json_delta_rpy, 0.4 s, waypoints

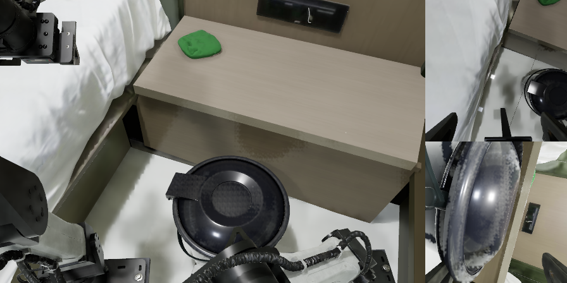R 76 -58 -39, 96 3 -29, 28 15 95, 94. L 275 271 318, 47 -1 -89, -2 -100 0, 94. Camera -196 12 702, 60 -2 -80, -4 -100 0

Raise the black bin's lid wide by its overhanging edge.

{"right": {"position": {"x": 8.5, "y": 12.8, "z": 44.8}, "rotation": {"roll": -7.6, "pitch": -4.4, "yaw": 3.0}, "grip": 0.78}}
